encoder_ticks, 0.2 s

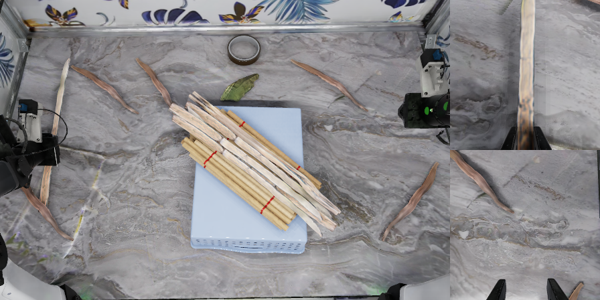R joints -13 94 77 -45 -6 -12, 400 -383 154, 47 0 -88, 0 -100 0, 37. L joints 24 104 48 6 17 19, 406 433 31, 68 -1 -73, -2 -100 0, 15. Camera 11 12 838, 41 0 -91, -1 -100 -1
1896,3119,2926,1541,1979,1911,37,2320,3226,2600,2118,2241,2260,15

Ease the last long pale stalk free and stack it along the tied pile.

1896,3119,2926,1541,1979,1911,37,2306,3259,2634,2120,2222,2238,0
